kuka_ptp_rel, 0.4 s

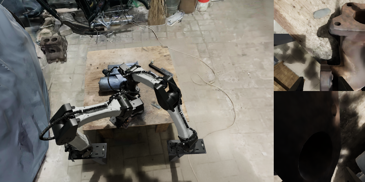R joints 40 131 108 -60 -5 -88, 350 32 31, 3 14 -99, 78 61 11, 67. L joints -62 90 63 -72 -14 -111, 142 96 86, 14 24 -96, 74 -67 -5, 52. Camera -173 -9 931, 51 -1 -86, -4 -100 -2

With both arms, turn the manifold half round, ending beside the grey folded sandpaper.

R: PTP_REL {A1 -0.11, A2 -3.76, A3 8.41, A4 -10.70, A5 -0.34, A6 1.87}
R: GRIP(67.5)
L: PTP_REL {A1 5.24, A2 -5.02, A3 6.96, A4 -8.37, A5 -0.26, A6 11.64}
L: GRIP(52.1)
